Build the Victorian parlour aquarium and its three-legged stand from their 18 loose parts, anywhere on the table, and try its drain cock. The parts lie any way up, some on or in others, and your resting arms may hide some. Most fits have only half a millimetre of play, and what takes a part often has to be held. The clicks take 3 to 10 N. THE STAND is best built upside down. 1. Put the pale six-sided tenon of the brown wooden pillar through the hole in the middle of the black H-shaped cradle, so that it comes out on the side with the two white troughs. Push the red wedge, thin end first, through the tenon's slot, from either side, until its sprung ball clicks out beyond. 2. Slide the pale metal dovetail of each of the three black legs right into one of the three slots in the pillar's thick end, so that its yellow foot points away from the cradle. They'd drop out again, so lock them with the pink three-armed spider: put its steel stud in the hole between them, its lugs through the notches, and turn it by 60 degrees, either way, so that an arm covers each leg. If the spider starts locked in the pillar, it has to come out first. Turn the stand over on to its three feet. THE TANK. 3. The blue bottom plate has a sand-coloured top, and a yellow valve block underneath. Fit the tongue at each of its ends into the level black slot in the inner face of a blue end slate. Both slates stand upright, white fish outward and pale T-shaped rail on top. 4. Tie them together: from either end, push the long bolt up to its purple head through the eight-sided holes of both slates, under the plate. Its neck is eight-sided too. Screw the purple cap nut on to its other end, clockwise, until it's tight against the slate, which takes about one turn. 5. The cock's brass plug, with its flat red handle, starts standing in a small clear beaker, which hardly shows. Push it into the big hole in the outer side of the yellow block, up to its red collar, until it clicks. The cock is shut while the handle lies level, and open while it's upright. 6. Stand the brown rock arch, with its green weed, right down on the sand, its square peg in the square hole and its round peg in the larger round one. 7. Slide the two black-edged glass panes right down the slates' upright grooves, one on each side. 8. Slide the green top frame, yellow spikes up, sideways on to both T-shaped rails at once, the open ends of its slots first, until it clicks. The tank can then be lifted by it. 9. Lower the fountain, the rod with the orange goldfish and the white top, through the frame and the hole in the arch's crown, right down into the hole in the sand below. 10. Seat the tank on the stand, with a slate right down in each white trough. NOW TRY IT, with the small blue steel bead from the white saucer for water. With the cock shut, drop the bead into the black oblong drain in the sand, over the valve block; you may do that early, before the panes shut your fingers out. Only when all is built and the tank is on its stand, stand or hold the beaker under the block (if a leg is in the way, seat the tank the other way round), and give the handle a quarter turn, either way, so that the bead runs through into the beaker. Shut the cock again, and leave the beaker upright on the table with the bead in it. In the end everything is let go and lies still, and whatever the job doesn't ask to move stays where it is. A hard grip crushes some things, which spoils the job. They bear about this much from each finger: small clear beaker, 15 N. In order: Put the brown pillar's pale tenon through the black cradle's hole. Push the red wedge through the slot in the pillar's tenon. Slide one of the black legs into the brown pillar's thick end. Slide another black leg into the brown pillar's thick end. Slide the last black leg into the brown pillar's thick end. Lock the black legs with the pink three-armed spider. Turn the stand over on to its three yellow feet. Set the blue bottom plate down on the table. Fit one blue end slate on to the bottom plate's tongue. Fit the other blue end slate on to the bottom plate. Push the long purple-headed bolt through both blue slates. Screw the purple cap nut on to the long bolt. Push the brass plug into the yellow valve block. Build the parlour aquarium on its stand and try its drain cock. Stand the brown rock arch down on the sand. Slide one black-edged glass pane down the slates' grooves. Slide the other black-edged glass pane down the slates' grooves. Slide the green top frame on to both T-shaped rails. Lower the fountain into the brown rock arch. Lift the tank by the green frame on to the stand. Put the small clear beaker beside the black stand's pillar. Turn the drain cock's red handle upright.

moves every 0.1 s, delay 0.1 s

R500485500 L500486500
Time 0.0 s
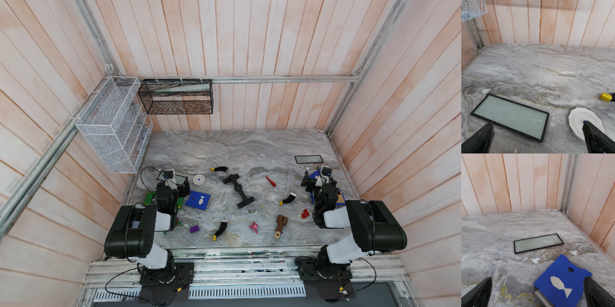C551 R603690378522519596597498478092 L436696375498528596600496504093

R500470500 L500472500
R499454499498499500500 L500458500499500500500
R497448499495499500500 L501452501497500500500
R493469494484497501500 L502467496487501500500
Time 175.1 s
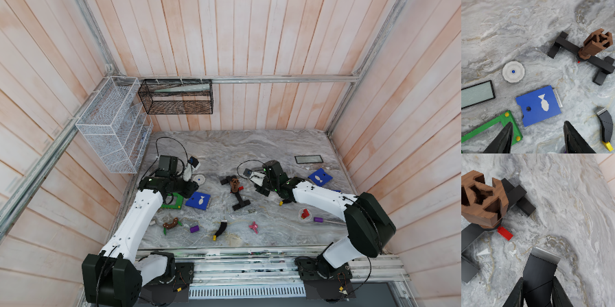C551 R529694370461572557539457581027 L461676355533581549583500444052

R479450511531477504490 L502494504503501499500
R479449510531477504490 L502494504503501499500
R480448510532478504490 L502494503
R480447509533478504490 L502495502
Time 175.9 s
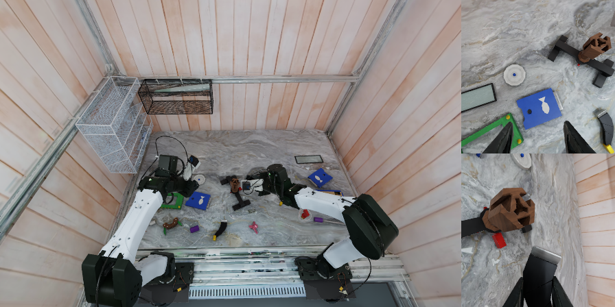C551 R524690371443554562499424565027 L461675356534580550583500444052

R482446507535481503490 L501498500
R482446507535481502490
R482448506536482502490
R483451505535482501490
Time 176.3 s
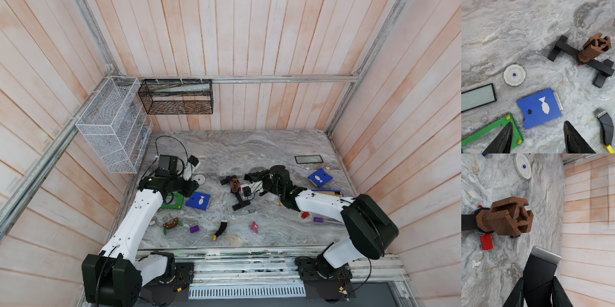C551 R521686371436543563485412545027 L461675356534580550583500444052

R484454504535483501490
R485456504535484500490
R485458503536485500490
R485457503536485500490
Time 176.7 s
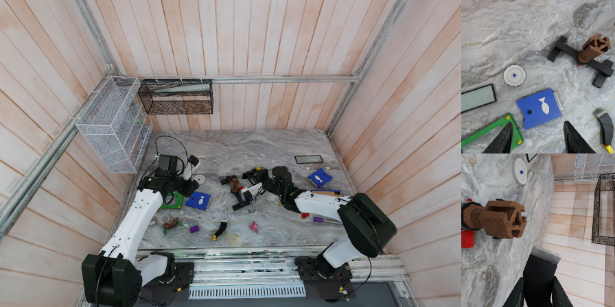C551 R519683371430535563475406524027 L461675356534580550583500444052

R487463503533487501490
R488469503529489503490
R491475502523491505490
R492477502518493506490
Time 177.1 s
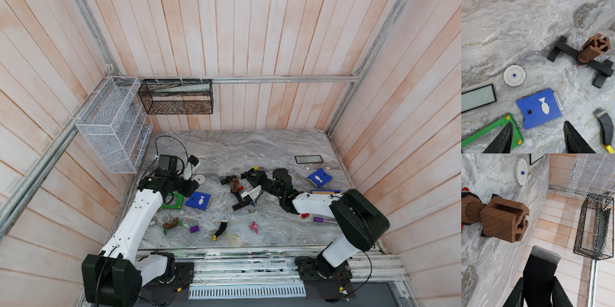C551 R517685371426527561466406501027 L461675356534580550583500444052

R493474503515495507490
R493468503514496508490
R493470503512496509490
R494473503511496509490
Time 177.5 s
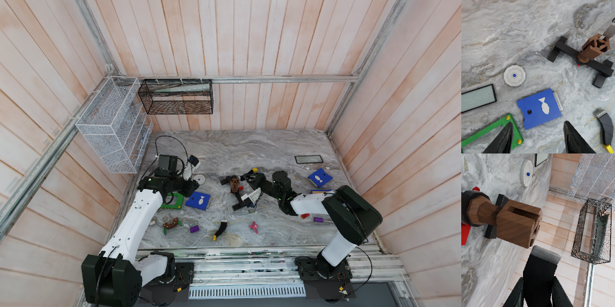C551 R517687371425525561466406497027 L461674356534579550583500444052

R494476502510496508490
R494477502510496508490
R494477502509496507490
R494477502509496507490
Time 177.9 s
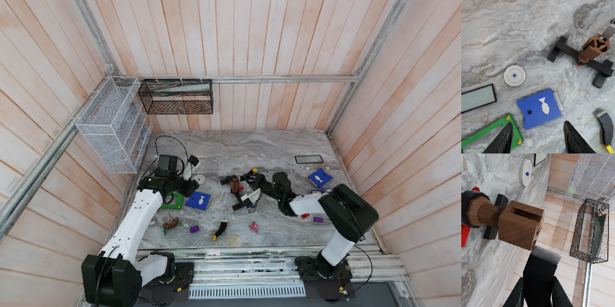C551 R517688372424523561467406495027 L461674356534579550583500444052

R495477502508497506490
R495477501507497506490
R496477501507497506490
R496477501507497506490
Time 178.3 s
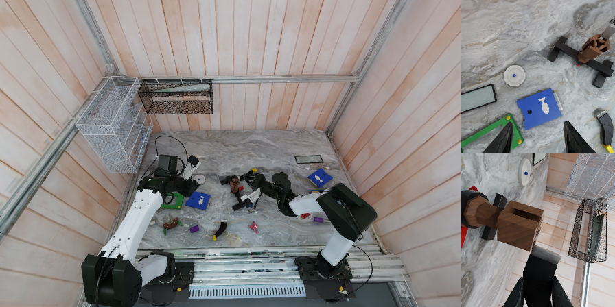C551 R516688372424522561468406494027 L461674356534579550583500444052

R495477501507497506490
R495477501507497506490
R495477502507497506490
R495477502507497506490
R495477502507497506490
R495477501507497506490
R495477501507497506490
R496477502507497506490
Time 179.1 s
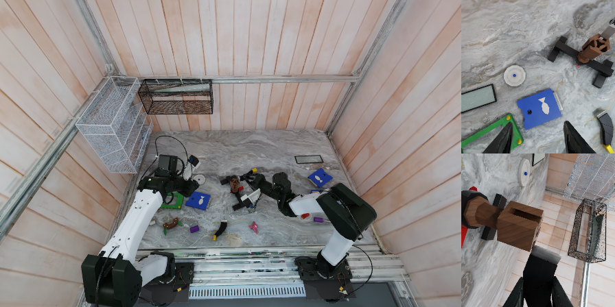C551 R516688372424521561468405493027 L461674356534579550583500444052

R500500500500500500490
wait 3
R498494500502499502490
R498490500503498502490
R497487500504498503490
R497487500504498503490
R497485501504498504490
R497481501505497505490
R496479501506497505490
R495476501507497506490
R495476502507497506490
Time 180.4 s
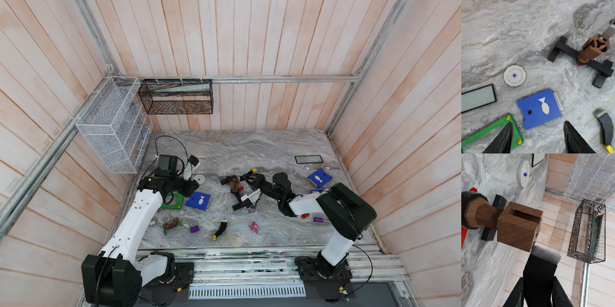C551 R516688371424521561468405493027 L461674356534579550583500444052

R496476502507497506490
R496476502507497506490
R496476502507498506490
R496477503507498506490
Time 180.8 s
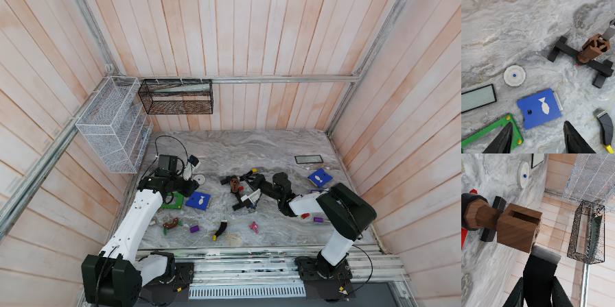C551 R516688371423521560469405493027 L461674356534579550583500444052

R496477503507498505490
R497477503507498505490
R497477503507498505490
R496477503506498505490
R497477503506498505490
R496477503506498505490
R497477503506498505490
R497477503506498505490
R500500500500500500490
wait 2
R500498500
R499498500
R499494500502499501490
R498490501503499502490
R498486501504499503490
R497482502505499504490
R497482502505499504490
R498483502505499504490
R497483502505499504490
R497483502505499504490
R497483502505499504490
R497483502505499504490
R497482502505499504490
R498483502505499504490
R498484502505499504490
R498485502504499504490
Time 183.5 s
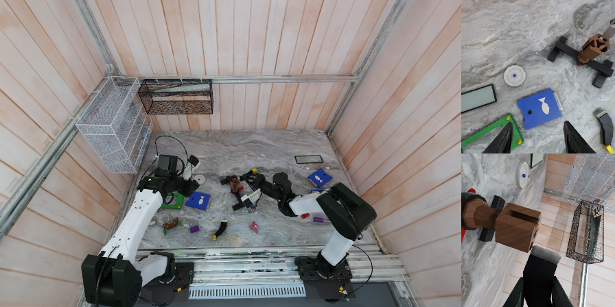C551 R516687371423520560469405492027 L461674356534579550583500444052

R498486502504499503490
R498487502503499503490
R498487501503499503490
R498487501503499503490
R498487501503499503490
R498487502503499503490
R498487501503499503490
R498488502503499503490
R498487502503499503490
R498488502503499503490
R498488502503499503490
R499488502503500503490
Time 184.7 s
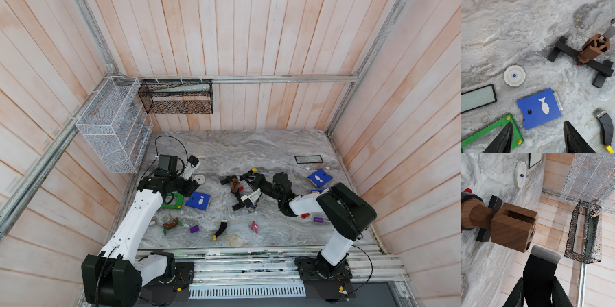C551 R516687371422519560470405491027 L461674356534579550583500444052

R499488502503500503490
R499489502503500502490
R499489502503500502490
R499489502503500502490
R499489502503500502490
R499489502503500502490
R499490502503500502490
R499490502502500502490
R499490502502500502490
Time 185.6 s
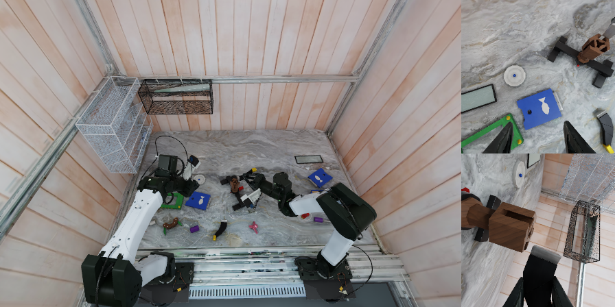C551 R516686371422518560470405490027 L461674356534579550583500444052

R499491502
R499491502
R499491502
R499491502
R499487502503499503490
R498484503504499504490
R498485503504499503490
R498487502503500503490
R499490501502500502490
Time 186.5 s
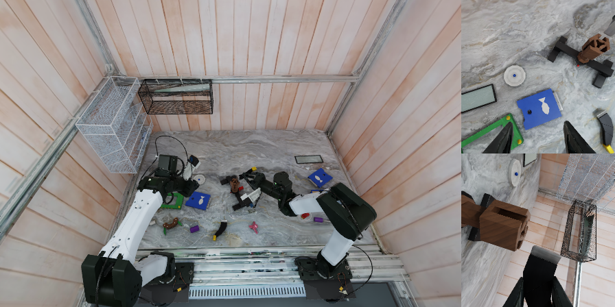C551 R515685372422516560472405489027 L461674356534579550583500444052

R499491501
R499492501
R499492501
R499492501
R499492501
R499492501
R499492501
R500493501
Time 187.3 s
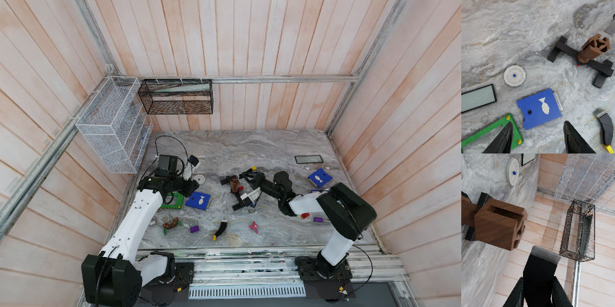C551 R515683372422515560472405488027 L461674356534579550583500444052

R500496500
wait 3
R500502500500499499490
R500505499500498498490
R500505499
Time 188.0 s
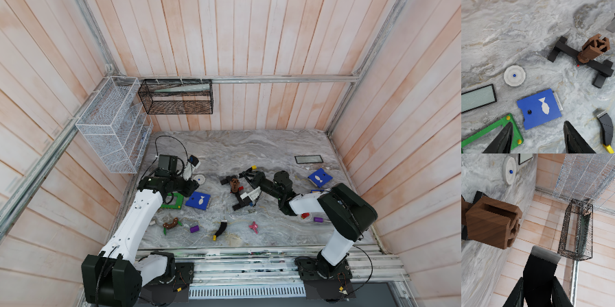C551 R515683372421514560473405487027 L461674356534579550583500444052

R500508500501498497490
R500511500501498496490
R499514500501497495490
R499517500500497494490
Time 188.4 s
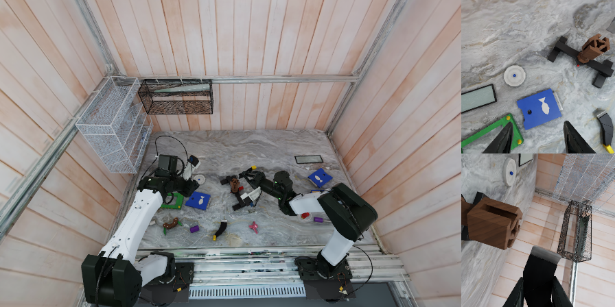C551 R515683372420514559472405485027 L461674356534579550583500444052

R499517500499498494490
R500517501499498495490
R500518500498499495490
R500518500497499496490
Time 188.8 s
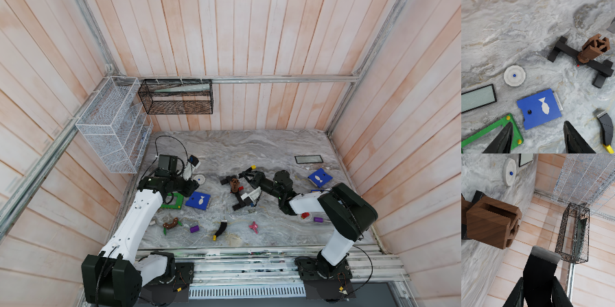C551 R515682372420514558471406483027 L461674356534579550583500444052

R500518500497499496490
R500518500497499496490
R500518501497499496490
R500518501497499496490
R500519501496500496490
R500519501496500496490
R500519501497500496490
R500518501497500496490
R500518501497500496490
R500518501497500496490
R500518501497500496490
R500518501497500496490
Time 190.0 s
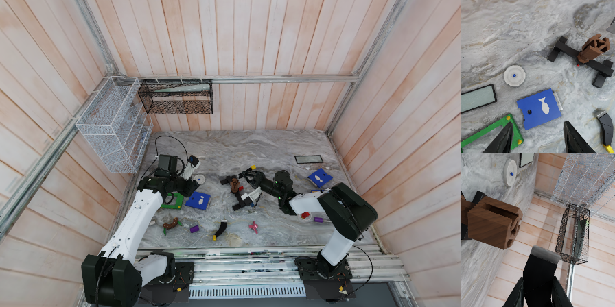C551 R515683372420514558471406483027 L461674356534579550583500444052

R501515500497500497490
R501510500498500498490
R501505500
R501504500
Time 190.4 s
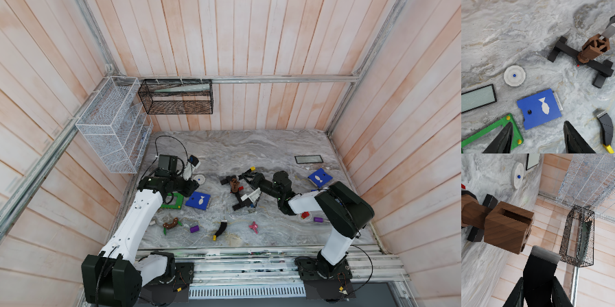C551 R515686372420517557469406484027 L461674356534579550583500444052

R501504500
R501504500
R501504500
R501504500
R501503500
R500502500
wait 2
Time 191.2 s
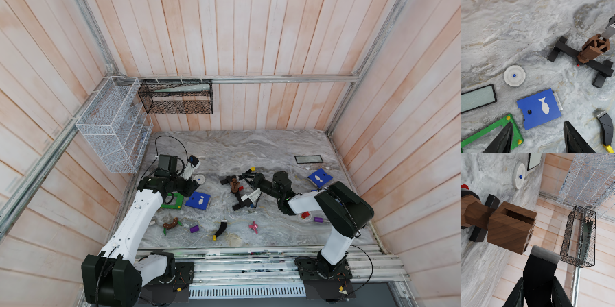C551 R515686372420518557469406485027 L461674356534579550583500444052

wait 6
R500501500
R501501500500500499490
hold
hold
hold
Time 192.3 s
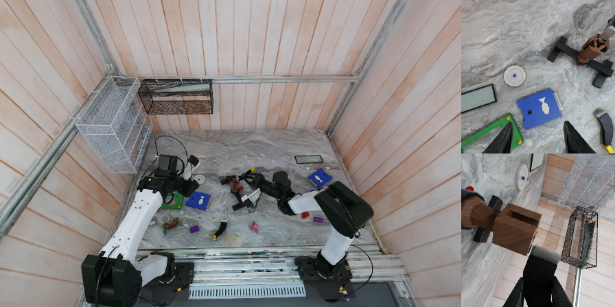C551 R515687372420519557468407485027 L461674356534579550583500444052

hold
R500498500
R500498500
R500498500
R500498500
R500498500
R500498500
R500498500
R500498500
R500498500
R500500500
R500501500
R500502500
R500504500
R500505500
R500508500
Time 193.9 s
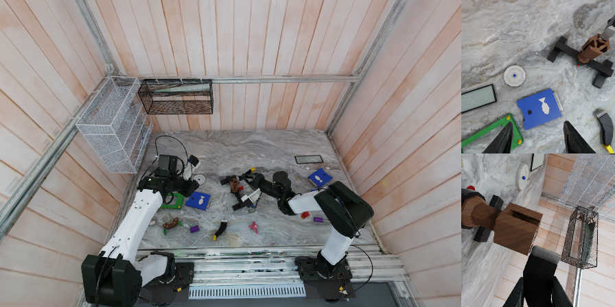C551 R515687372420519557467407485027 L461674356534579550583500444052

R500507500
R500506499
R501506499
R501506499
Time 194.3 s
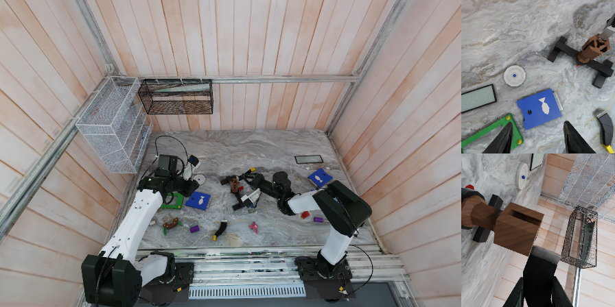C551 R515688372420518557468407485027 L461674356534579550583500444052

R501506499
R501506499
R500507498
R500506498
R500506498
R501506498
R500506498
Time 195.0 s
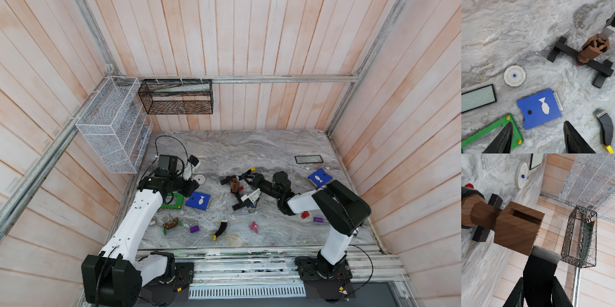C551 R515688372420517558468407484027 L461674356534579550583500444052

R500506498
R501506498
R500502498
R500499498
R500496498
R501494498
R501495498
R500495498
R500494498
R500494498
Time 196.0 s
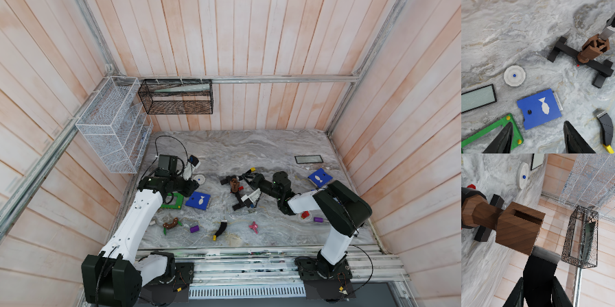C551 R515688372420518557468407485027 L461674356534579550583500444052

R500494498
R500494498
R500494498
R500494499
R499494499
R499497500
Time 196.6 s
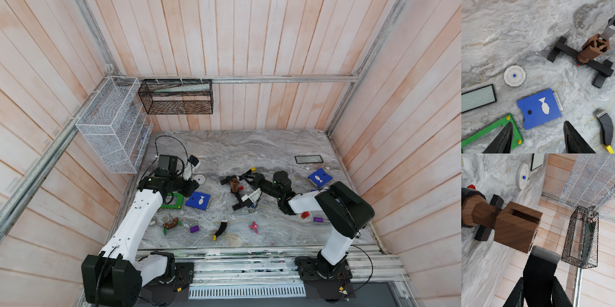C551 R515687372420519557467407486027 L461674356534579550583500444052

R499498500
R499497500
R499497500
R499497500
R499496500
R499496500
R499496500
R499496500
R499496500
R499496500
R499497500
R499497500
R499497500
R499497500
R499498500
R498500500
R498501500
R498503501
R498502501
R498503500
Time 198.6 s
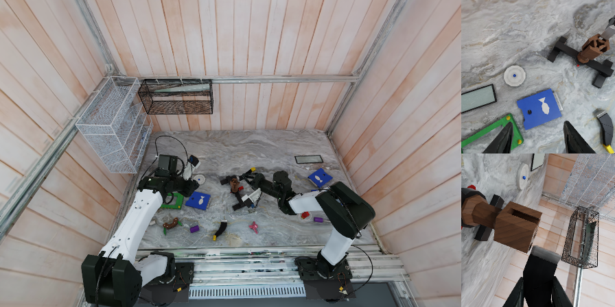C551 R515687372420519557467407486027 L461674356534579550583500444052

R498504500
R498504500
R499505500
R499505500
R498505500
R498505500
R498505500
R499505500
R498505500
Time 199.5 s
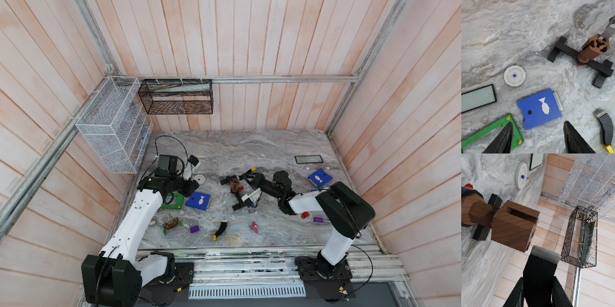C551 R515687372420519557468407485027 L461674356534579550583500444052

R499506500
R499506500
R499507500
R499507500
R499509500
R499510500
R499512500
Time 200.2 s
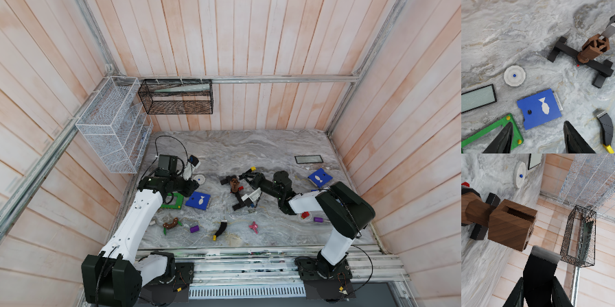C551 R515686372420518558468407484027 L461674356534579550583500444052

R499513500
R499512499
R499510499
R499509499
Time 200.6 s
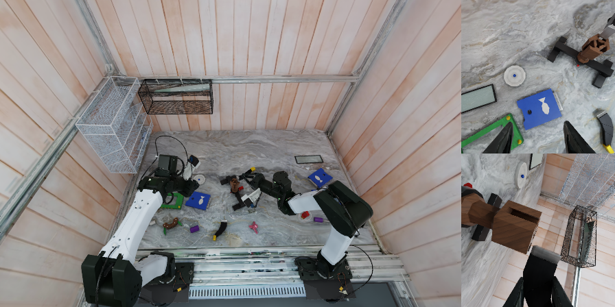C551 R515687372420517558468407484027 L461674356534579550583500444052

R500509499
R500510499
R500510499
R499510499
R499510499
R500510499
R500510499
R499510499
R499510499
R499510499
R501509498
R501508497
R500508496499502499490
R498508495499504499490
R498508497499504499490
R498508499499504499490
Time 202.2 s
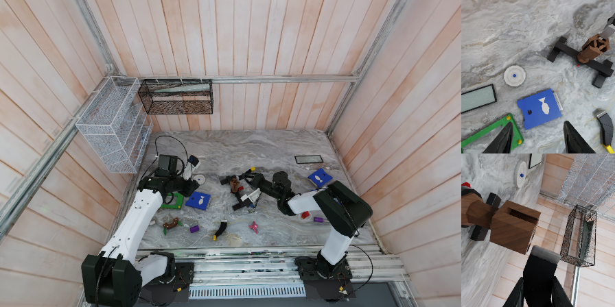C551 R514687372421517558468407484027 L461674356534579550583500444052

R501508503499502499490
R503507505499500499490
R504507504499497499490
R504508504499496499490
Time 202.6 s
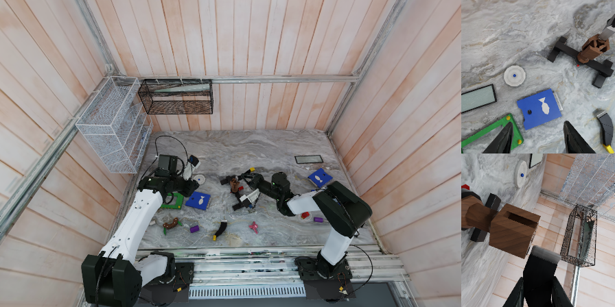C551 R514687372421517559467407484027 L461674356534579550583500444052

R505508502498494499490
R503509499498493499490
R500510495498494499490
R498511493498495498490
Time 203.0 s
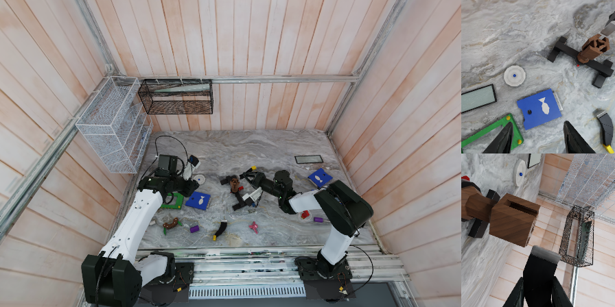C551 R516686373419516556469407482027 L461674356534579550583500444052

R496511494498498498490
R495511494498500498490
R495511496497502498490
R495511498497504499490
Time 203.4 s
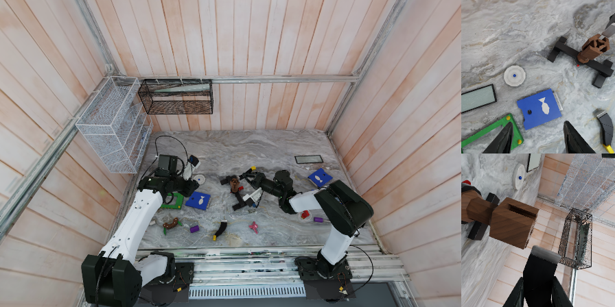C551 R515686372418516554469407481027 L461674356534579550583500444052

R499511501497504499490
R503511503497504499490
R504511502497503499490
R503511501497502499490
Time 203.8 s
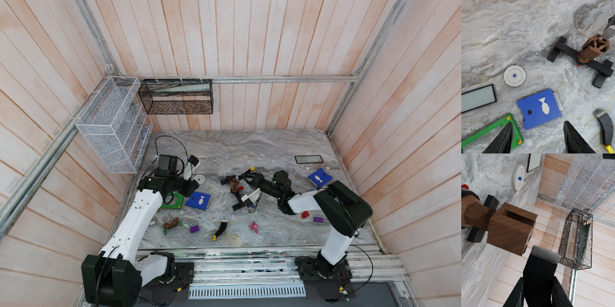C551 R514686372419516556469407481027 L461674356534579550583500444052

R502511500497502499490
R502510500497502499490
R501510500497501499490
R501511500497501499490
R501510499497501499490
R501511500497501499490
R501511500497501499490
R501511500497501499490
R501511500497501499490
R502511500497502499490
R501510500497501499490
R501509499497501499490
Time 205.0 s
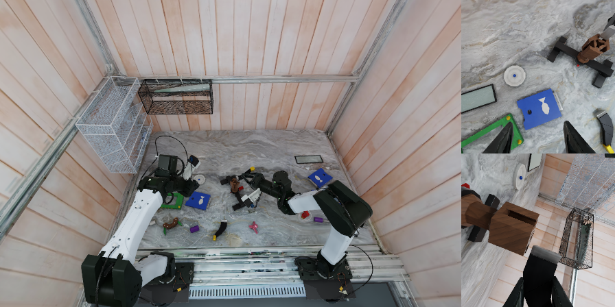C551 R515686372419517556468407482027 L461674356534579550583500444052

R501509499497501499490
R501509499497501499490
R501509499497501499490
R501509499497501499490
R501509499497501499490
R501509499
R502509499
R502507499
R501505499
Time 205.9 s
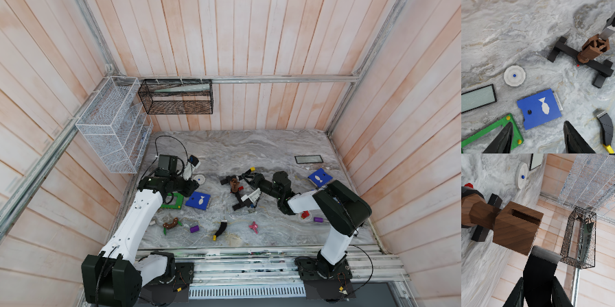C551 R515688372420518557468407483027 L461674356534579550583500444052

R500504498
R500504498
R501504499
R501504499
R501504499
R501504499
R501504499
R500504498
R500504498
R500501499
R501498500
R501496499
R501494499
R500494498
R500495498
R500494499
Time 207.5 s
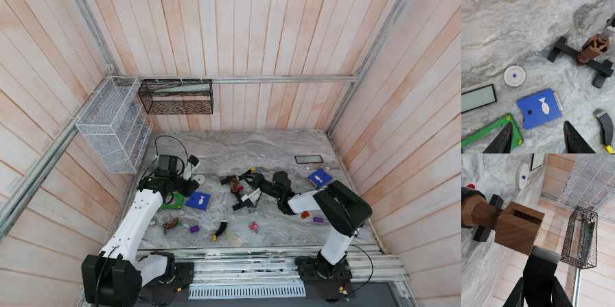C551 R515688372420519557467407485027 L461674356534579550583500444052

R501494499
R501494499
R500494499
R500494499
R500494499
R500493499
R500493499
R500493499
